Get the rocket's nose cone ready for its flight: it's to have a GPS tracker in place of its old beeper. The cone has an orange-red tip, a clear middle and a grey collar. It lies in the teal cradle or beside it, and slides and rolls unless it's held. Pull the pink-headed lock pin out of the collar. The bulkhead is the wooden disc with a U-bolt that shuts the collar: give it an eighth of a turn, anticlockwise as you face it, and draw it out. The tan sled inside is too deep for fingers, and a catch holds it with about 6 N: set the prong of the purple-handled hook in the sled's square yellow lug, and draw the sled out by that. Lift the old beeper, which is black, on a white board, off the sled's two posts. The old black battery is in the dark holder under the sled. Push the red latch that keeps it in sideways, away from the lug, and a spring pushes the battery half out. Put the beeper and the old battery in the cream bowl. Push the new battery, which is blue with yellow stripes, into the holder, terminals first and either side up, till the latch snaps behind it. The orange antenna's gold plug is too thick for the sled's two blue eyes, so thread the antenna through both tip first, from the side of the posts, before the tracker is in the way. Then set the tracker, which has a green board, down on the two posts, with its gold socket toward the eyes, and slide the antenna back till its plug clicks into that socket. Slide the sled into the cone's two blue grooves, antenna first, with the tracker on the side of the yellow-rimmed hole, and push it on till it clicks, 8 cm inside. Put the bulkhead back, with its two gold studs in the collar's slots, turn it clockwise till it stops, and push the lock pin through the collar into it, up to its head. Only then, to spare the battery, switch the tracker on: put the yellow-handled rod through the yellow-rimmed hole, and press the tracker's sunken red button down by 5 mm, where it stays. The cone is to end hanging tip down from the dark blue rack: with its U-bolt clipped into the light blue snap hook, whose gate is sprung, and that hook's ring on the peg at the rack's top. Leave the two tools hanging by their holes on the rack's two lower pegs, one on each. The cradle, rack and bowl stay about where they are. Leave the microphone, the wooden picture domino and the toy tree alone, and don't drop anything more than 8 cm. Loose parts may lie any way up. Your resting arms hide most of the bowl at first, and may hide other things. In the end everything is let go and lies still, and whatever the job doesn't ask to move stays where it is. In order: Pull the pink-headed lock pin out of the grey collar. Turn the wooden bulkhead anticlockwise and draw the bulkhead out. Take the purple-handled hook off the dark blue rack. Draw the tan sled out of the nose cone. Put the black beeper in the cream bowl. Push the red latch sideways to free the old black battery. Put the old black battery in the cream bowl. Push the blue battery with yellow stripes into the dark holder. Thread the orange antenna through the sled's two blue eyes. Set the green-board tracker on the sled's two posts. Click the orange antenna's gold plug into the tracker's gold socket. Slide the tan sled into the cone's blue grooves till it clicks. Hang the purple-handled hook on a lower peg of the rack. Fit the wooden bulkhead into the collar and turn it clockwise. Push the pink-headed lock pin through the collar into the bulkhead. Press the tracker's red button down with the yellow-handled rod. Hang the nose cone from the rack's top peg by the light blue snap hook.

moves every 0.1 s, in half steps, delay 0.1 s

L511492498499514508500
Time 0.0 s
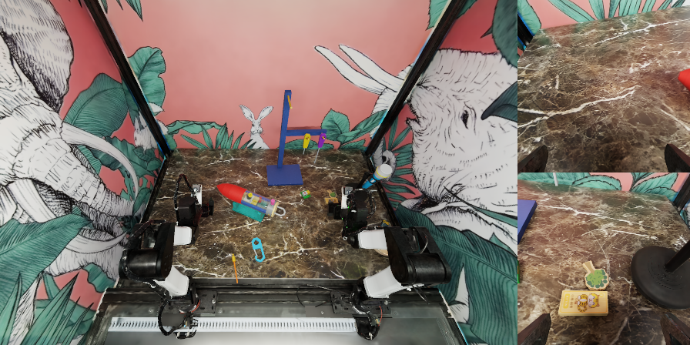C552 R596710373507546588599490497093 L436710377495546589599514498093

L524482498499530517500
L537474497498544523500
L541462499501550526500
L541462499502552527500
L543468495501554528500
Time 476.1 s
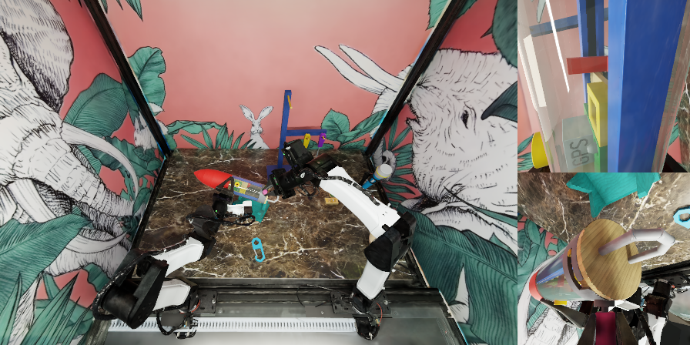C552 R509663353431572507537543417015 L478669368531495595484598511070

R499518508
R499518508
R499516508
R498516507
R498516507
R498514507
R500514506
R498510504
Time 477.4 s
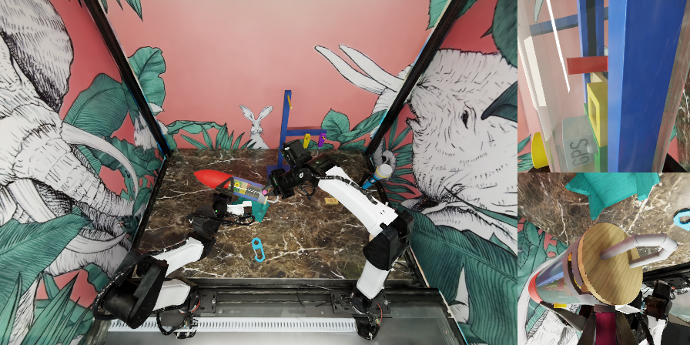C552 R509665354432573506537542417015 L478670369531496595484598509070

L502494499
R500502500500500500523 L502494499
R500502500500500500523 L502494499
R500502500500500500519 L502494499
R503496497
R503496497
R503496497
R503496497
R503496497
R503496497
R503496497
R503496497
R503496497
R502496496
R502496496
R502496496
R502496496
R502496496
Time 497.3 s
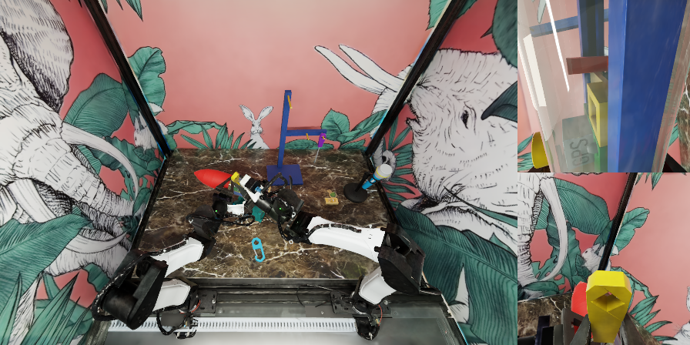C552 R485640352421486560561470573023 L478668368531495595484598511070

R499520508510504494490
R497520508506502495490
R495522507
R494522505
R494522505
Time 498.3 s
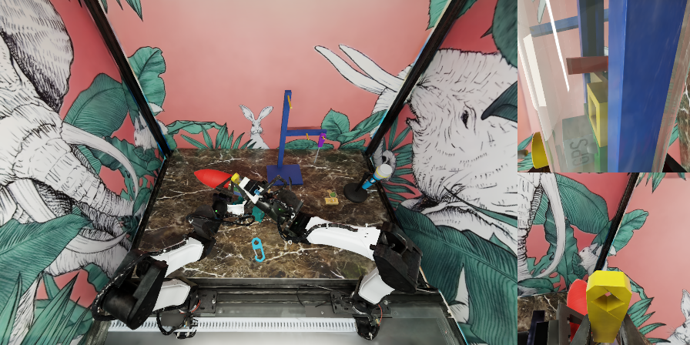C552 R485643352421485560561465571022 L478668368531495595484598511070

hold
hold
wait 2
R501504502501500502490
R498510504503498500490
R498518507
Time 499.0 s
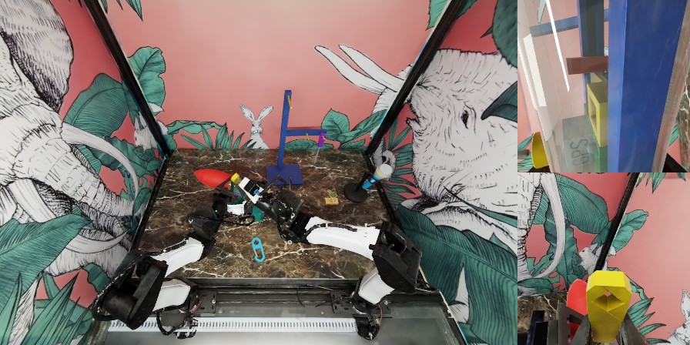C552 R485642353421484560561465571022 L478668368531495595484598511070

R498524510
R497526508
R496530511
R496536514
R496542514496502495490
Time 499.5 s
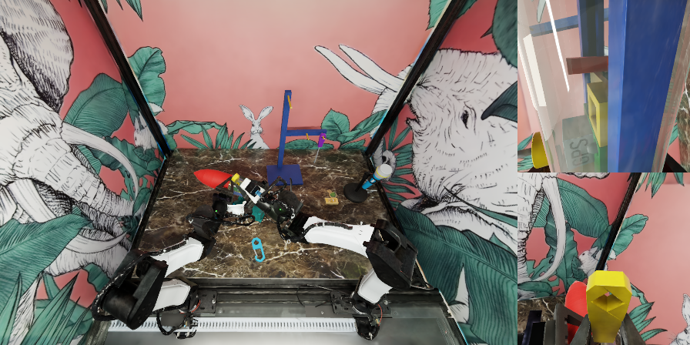C552 R485643353421481558561464571022 L478669368531495595484598511070

R497546515493502492490
R497548515492502491490
R497550515494502490490
R496544511492502491490
R496546511492502491490
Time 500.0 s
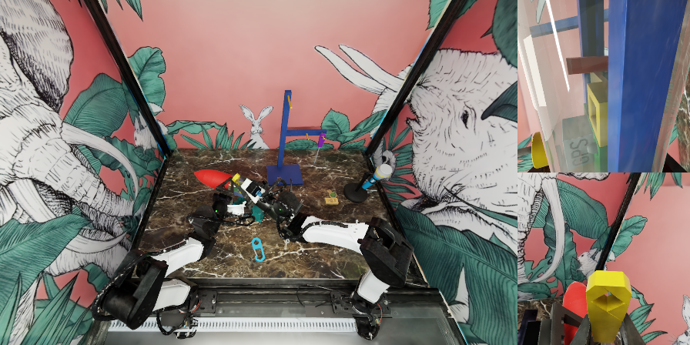C552 R485645355421479557561464571022 L478669368532495595484598510070

R495548512491502489490
R495552512491502489490
R493552514490502488490
R493554514490502488490
R495558515490502488490
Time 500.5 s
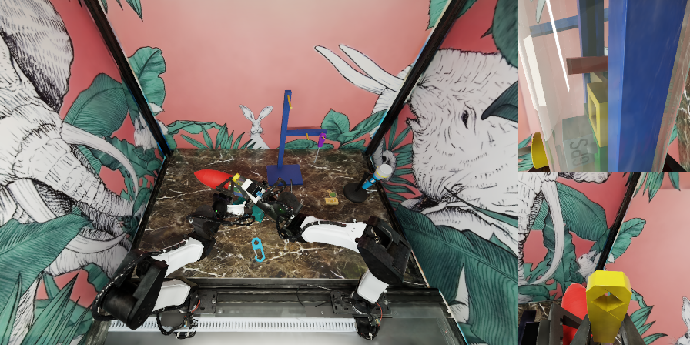C552 R485645355421477557561464570022 L478669368531495595484598510070

R495558515488504486490
R495558515488504486490
R493558514487504485490
R495560515487504485490
R493562517487504485490
R493564517487504485490
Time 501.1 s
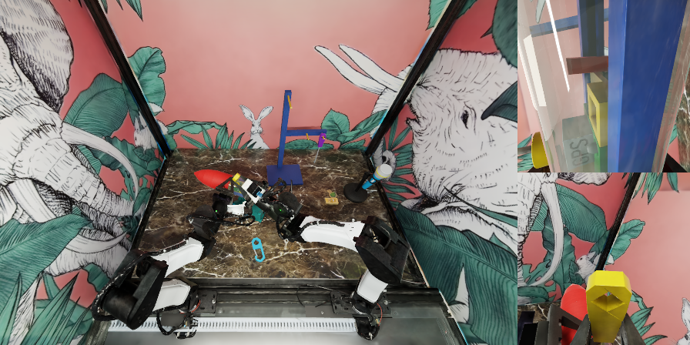C552 R485645355421475557562464570022 L478669368531495595484598510070

R500500500500500500490
R500500500 L502496499
L502496499
hold
R498504501
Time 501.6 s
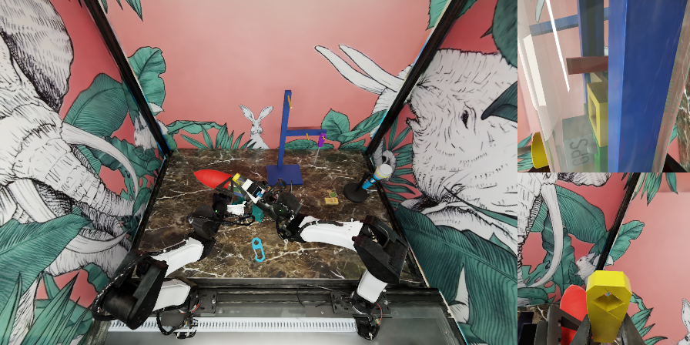C552 R485645355422474557562464570022 L478669368531495595484598510070

R498506501
R498506501
R498506501
R498506501
R498506501
R498506501
R498506501
R498506501
R500504500
hold
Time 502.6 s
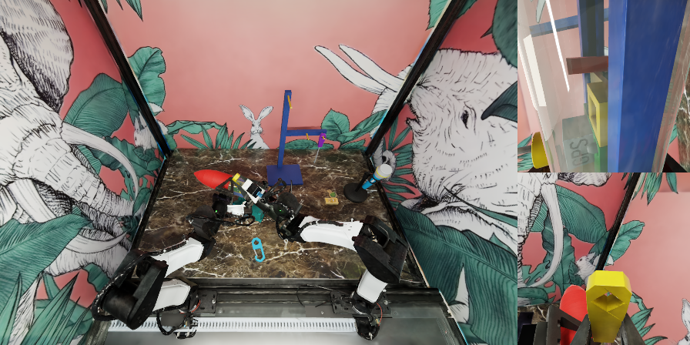C552 R485645355422475557562464570022 L478669368531495595484598510070

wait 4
R500490500495504497490
R500476500489506496490 L501496502
R500470500488508495490 L498496501
R501466502486508496490 L497496503
R502466496489506499490 L495496504
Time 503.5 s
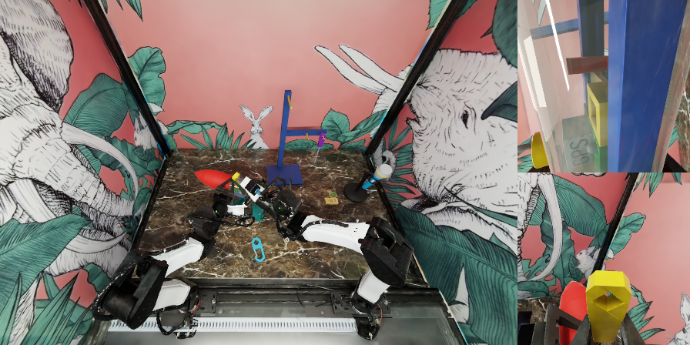C552 R485644356422482560562464570022 L479669368533495594484598511070

R502468493493504501490 L497498503
R504474486497502505490 L495500504
R506478482502500509490 L497500503
R506478482504500510490
R506484482504498510490
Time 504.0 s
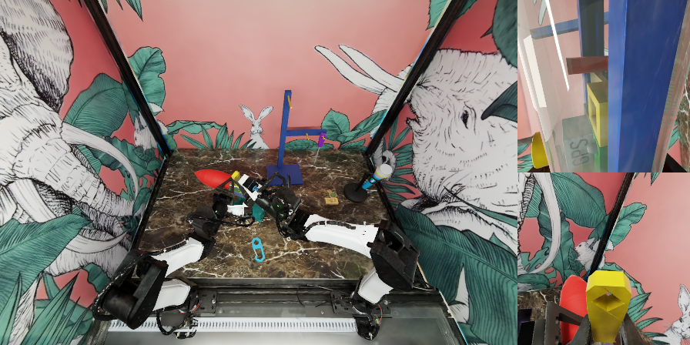C552 R485644356423488562562465570022 L479669368533495594485598511070

R503490482504496507490
R500492482505496506490
R498490483505496506490
R498490483505496506490 L497498503
R497488484502494506490 L497498503
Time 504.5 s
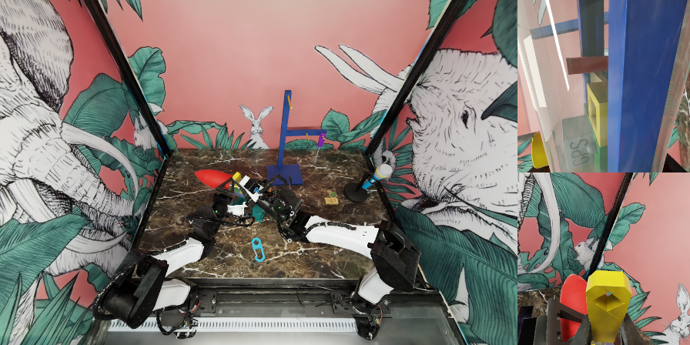C552 R486645355423487563563465569022 L479669368533495594484598511070

R497488484502494506490
R497488484502494506490
R497488484502496506490
R498488486502496506490
R497488487502496506490
R495488488502496506490
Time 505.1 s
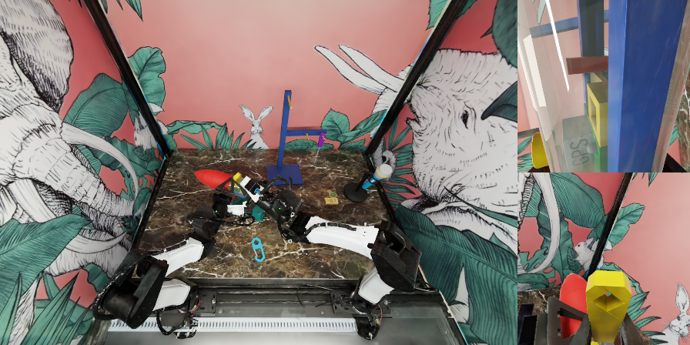C552 R487645355423487563563465569022 L478669368532495595484598511070

R494488490501496504490
R494488490501496504490
R494488490501496504490
R495488491501496504490
R495488491501494504490
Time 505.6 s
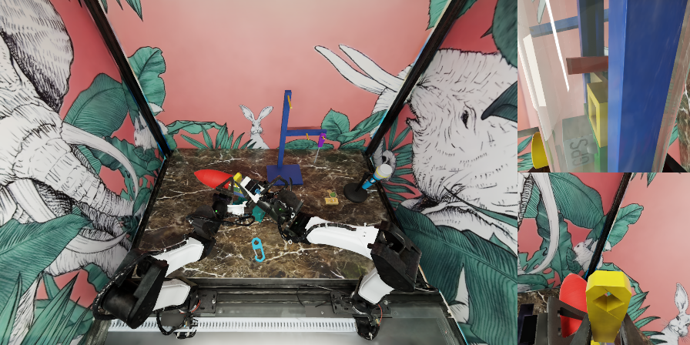C552 R487644355424486564564465569022 L478669368532494595485598511070

R495490491503494503490
R495492491
R495492491
R493494492 L502504499
R493494492 L502504499
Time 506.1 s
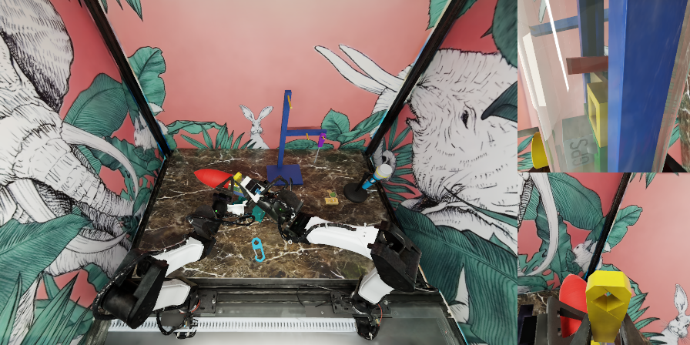C552 R487644355424485563564465568022 L478668368531494595485598512070

R493494492 L502504499
R493494492 L500504500
R493494492 L500504500
R493496492 L500504500
R498490494500494500490 L502504499
R500484494500492497490 L500504500
R505476496500492497490 L500504500
R506470498502492499490 L500504500
R500478500502498499490 L502504499
R495488504 L502506499
R511496531500518497490 L500510497
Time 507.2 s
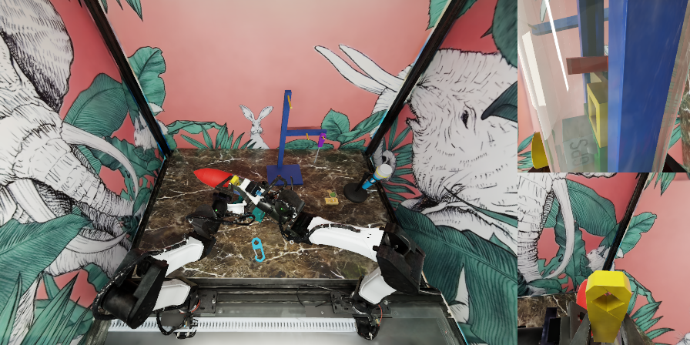C552 R484642349417486554555465576022 L478667369531493595485598512070

R517492541503524500490 L500512497
R514490538504524502490 L500512497
R516494539504522502490 L500512497
R518500540503522500490 L500512497
R518504540501520502490 L500512497
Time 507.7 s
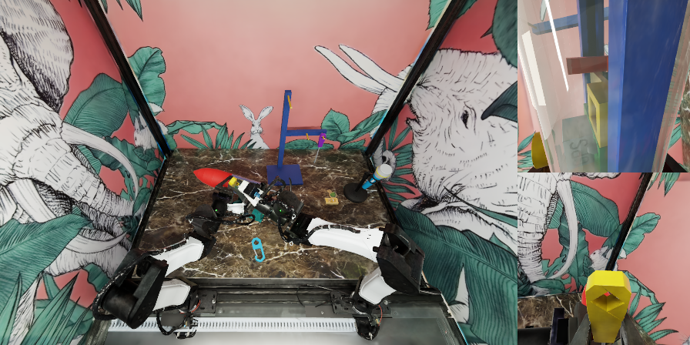C552 R483642348417486554555465576022 L478667369531493595485598512070

R520504541501520502490 L500512497
R518504540503520500490 L502510496
R518504540503520500490 L502510496
R518504540503520500490 L500512497
R520504541503520500490 L502510499
R520504541503522500490 L502508499
R521502540503520500490 L503504500
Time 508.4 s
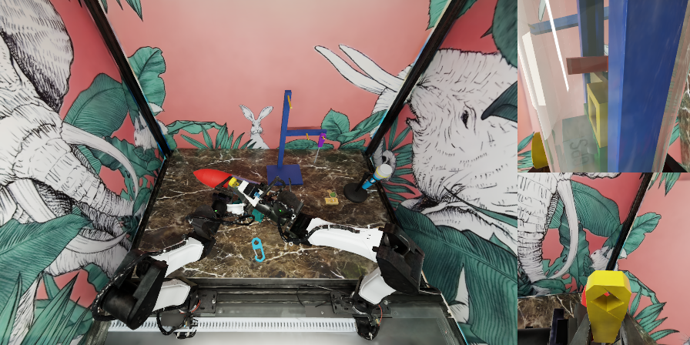C552 R483642348417486554555466576022 L478668368531494595485598511070

R520498536503520500490
R516496528503516500490
R515496524501514502490 L500494500
R510498518500510500490 L498494501
R506498510 L496494501
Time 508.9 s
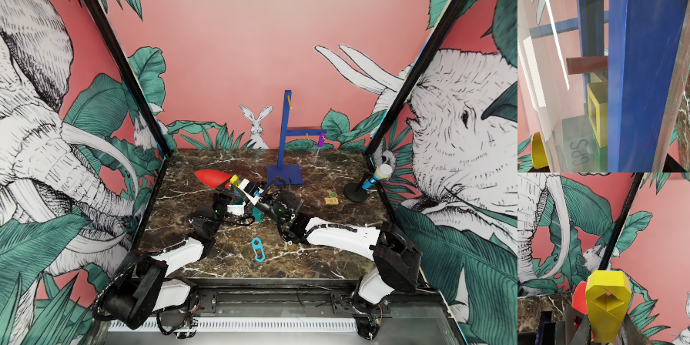C552 R485643351420485559560465572022 L479669368532496595484598510070

R503498503 L496494501
L496494501
L496494501
L498494501
L498496501
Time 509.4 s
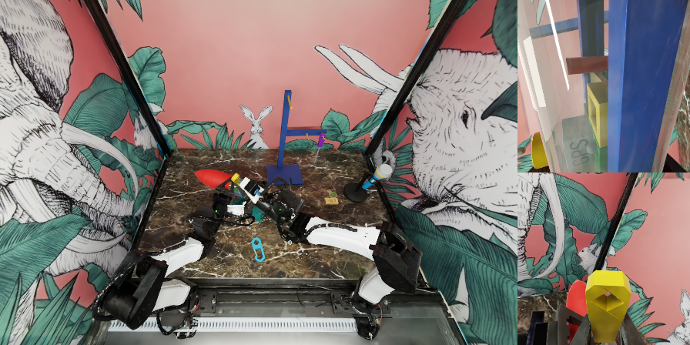C552 R485642353422484560562465571022 L479669368532496595484598510070

L498496501
L498496501
L498496501
hold
hold
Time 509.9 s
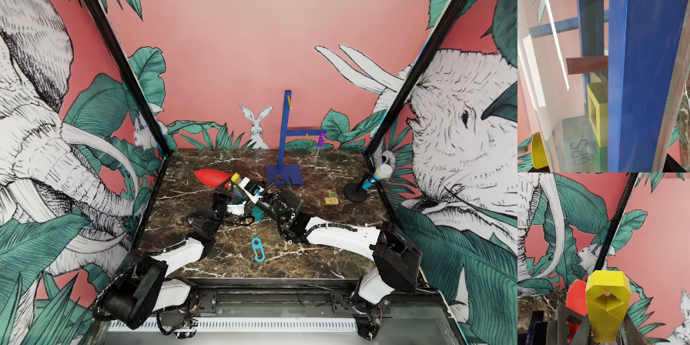C552 R485642353422485560561465571022 L478669368532495595484598511070

hold
hold
hold
hold
hold
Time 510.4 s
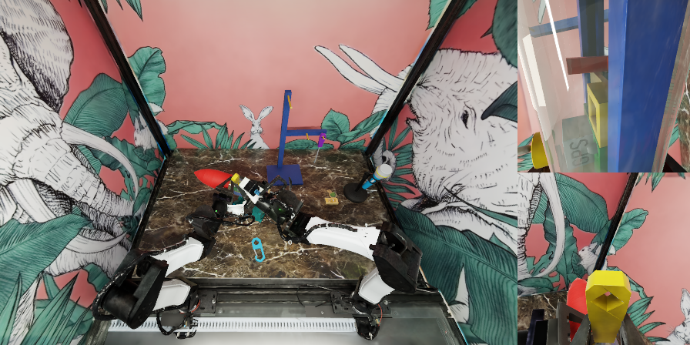C552 R485643353422485561561465571022 L478669368532494595485598511070

hold
R500502500
R500504500
R500506503
R500508503
R500510503
R497512503
R497516503
R495518504
R497518505
R497520505
R498518504
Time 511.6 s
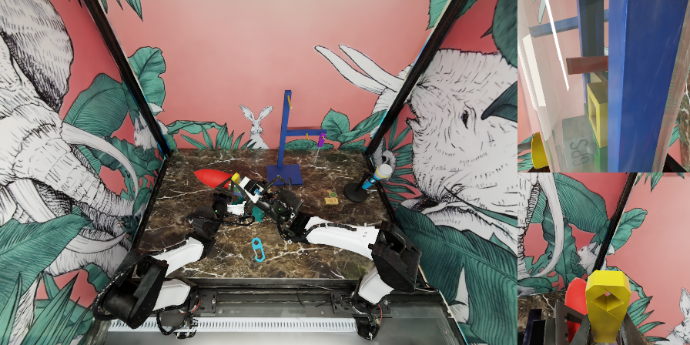C552 R485643353422485561562465570022 L478669368532494595485598511070

R497516503
R496516501
R494516500
R494516500
R497516500
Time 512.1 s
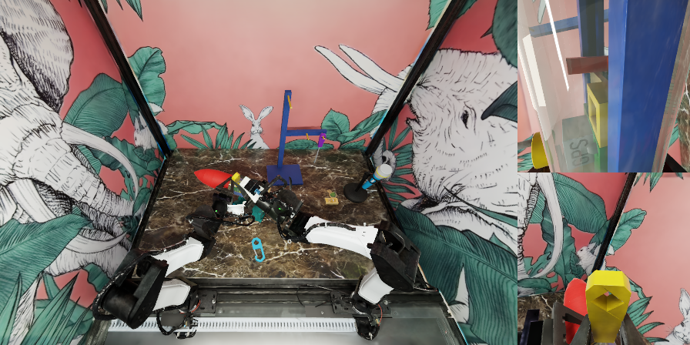C552 R485643354422484561562465570022 L478669368532494595485598511070

R499516498
R499516498
R500514500
R498514501
R498514501
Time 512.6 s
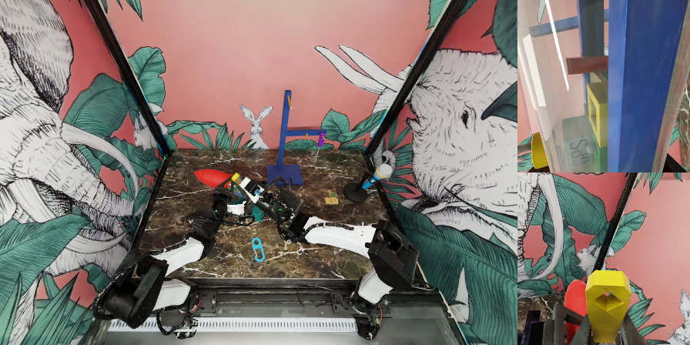C552 R485643354422483560562465570022 L478669368532494595485598511070

R498514501
R498512501
R498510501
R498510501 L500496500
R498510501 L500496500
R498510501 L500496500
R498508501 L500496500
R498508501 L500494500
R498508501 L500494500
R498508501 L500496500
R498508501 L500496500
R500506500 L500494500
R500506500 L499494498
R500506500 L499494498
R500506500 L499494498
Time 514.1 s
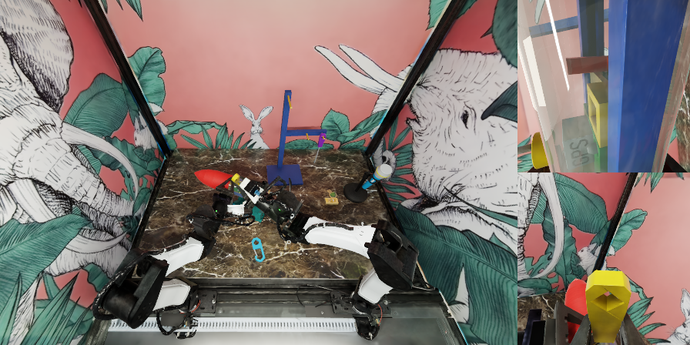C552 R485644354422484560562465571022 L478670368532496595484598510070

R500506500 L499494498
R499504498 L499494498
R499506496 L499494498
R499506496 L499494498
R500506494 L499494498
R500506494 L500494500
R500506494 L500492500
R500506497 L502490499
R500504497 L500492500
R500504497 L500492500
R500504497 L502492499
R500504497 L500492500
R500504497 L500492500
R500504497 L502492499
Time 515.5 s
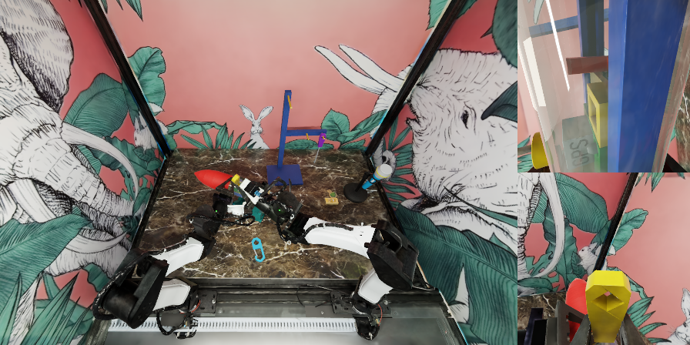C552 R485645353422484560561465571022 L478670369531496595484598509070

L502492499
R502482499504500505490
R500478497505498506490
R499478496505498506490
R500478497505498506490
R500478497505498506490
R500478497505498506490
R500480497505498506490
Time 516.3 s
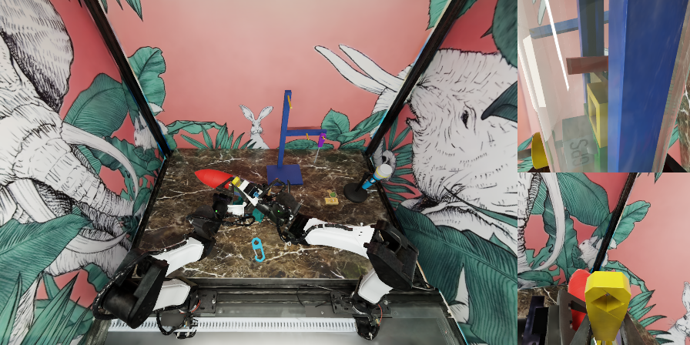C552 R485648354422488561561465571022 L479669368532494594484598511070

R500482497504500505490
R502484499
R500486500 L500506500
R500486500 L500506500
R500486500 L500506500
R500488500 L501506502
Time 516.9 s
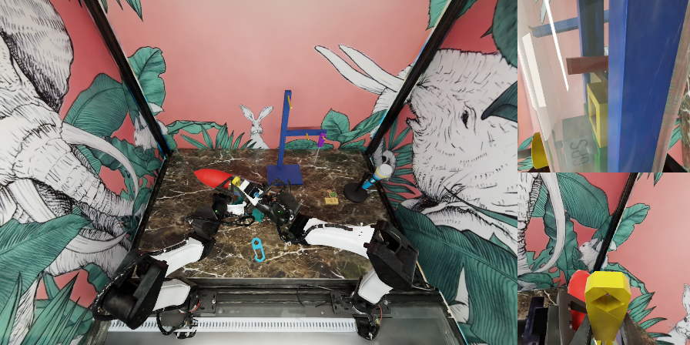C552 R485647353422487561561465571022 L478668368532493595485598512070

R500488500 L501508502
R500490500 L501510502
R500492500 L501508502
R503494500 L501508502
R502496499 L501508502
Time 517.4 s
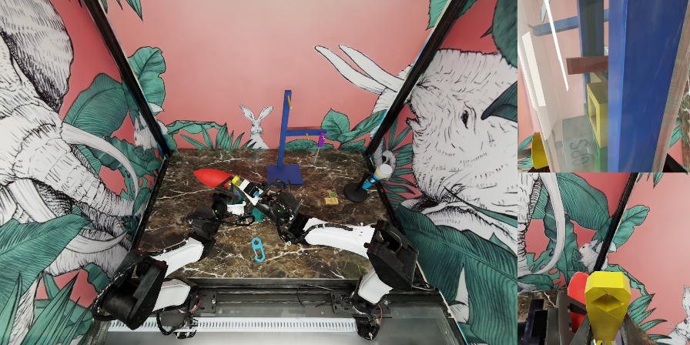C552 R485646353422486561561465571022 L478668368531493595485598512070

R501502502 L501508502
R501510507 L503508500
R501518510 L503508500
R499524511500498500490 L501508502
R500528513 L503508500
R499530511 L506506500
R499532511 L506502500
R502532511 L507502499
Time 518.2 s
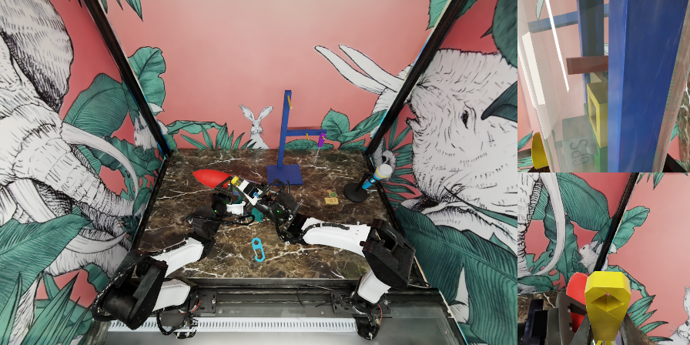C552 R484647354422484560561465571022 L477668369529494595485598510070

R502534511 L507500499
R504534510 L509500498500506503490
R505536512 L509500498501506502490
R503538513 L510500496501506502490
R503540513 L510500496501506502490
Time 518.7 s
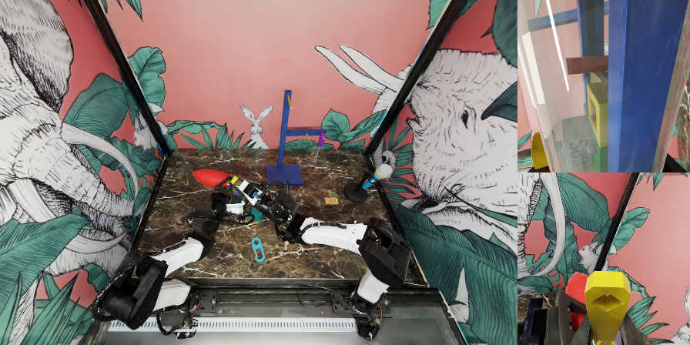C552 R484648354421483560561465571022 L477669369529495596484598510070

R503542513496500495490 L510500496501506502490
R505546515495500494490 L510500496501506502490
R505548515495500494490 L510498496501506502490
R505550515495500494490 L509498495
R506546516495502494490 L507498496
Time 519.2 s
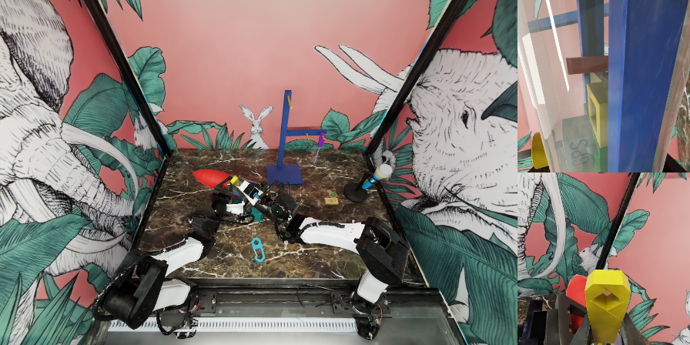C552 R484648355421481559561465571022 L477669369530495595484598510070

R506544516493504492490 L505498496
R506546516492504491490 L503496497
R506548516492504491490
R504550517492504491490
R504554517492504491490
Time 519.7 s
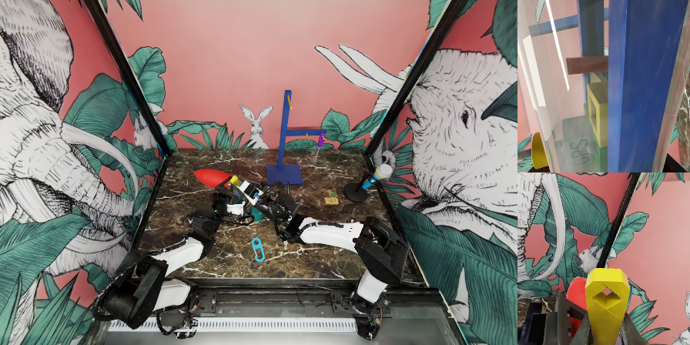C552 R484648355421480558561465571022 L478669369531495595484598510070

R500500500500500500490
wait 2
R504502505
R504502505
R504502505
R503502503
hold
R503502500
R507500499
R510502499
R511504501
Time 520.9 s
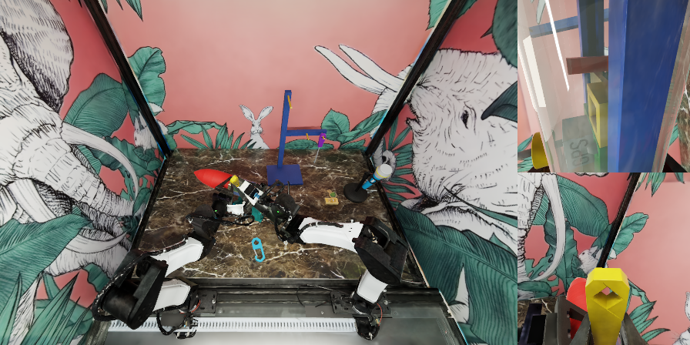C552 R484647355421479558561465571022 L478669368532495595484598511070

R510512502
R510518505 L498504501
R510522505 L498504501
R511526506 L497504503
R509528508 L497504503
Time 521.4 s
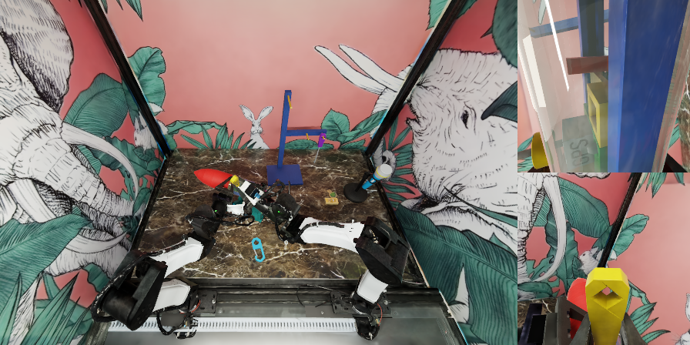C552 R484647354421479557561464571022 L478668368532494595484598511070

R509532508 L497504503
R508534509 L497504503
R506538510 L497504503
R506536510 L494504502
R505536512 L494504502
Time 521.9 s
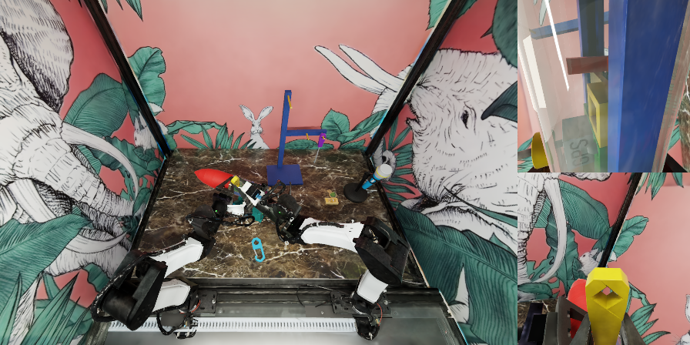C552 R484647354421478557561464571022 L479668368533494594484598511070

R505536512496504495490 L494504502
R505536512496504495490 L494504502
R505536512496504495490 L494504502
R505534512496504495490 L494502502
R504530510496502495490 L494500502
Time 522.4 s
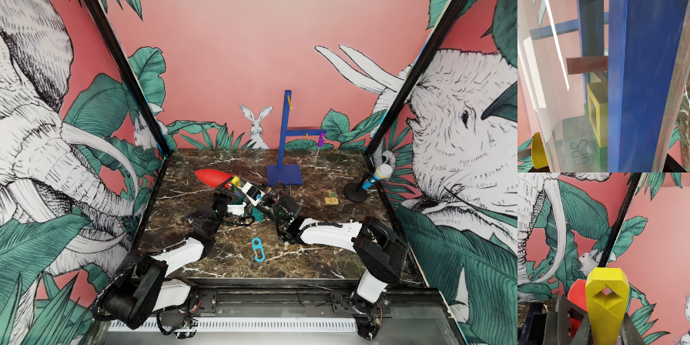C552 R485648354421477557561464571022 L479669368533495594484598511070

R502524509496502495490 L493498501
R500520506496502495490 L493496501
R500518506496502495490 L493496501
R500518506496502495490 L493496501
R500516506496502495490 L493496501
R501516504496502495490 L493494501
R501516504496502495490 L496494501
R501514504496502495490 L497494500
